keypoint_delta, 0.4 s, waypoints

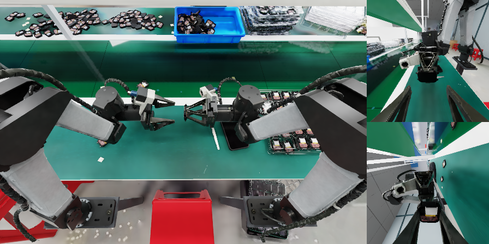R 20 440 240, -100 6 4, 6 100 -7, 35. L -37 433 237, 100 1 1, 1 -2 -100, 66. Camera 562, 1 91 42, 100 -1 0

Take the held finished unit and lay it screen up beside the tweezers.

R490495503503523486497453492 L500500500500500496499500505
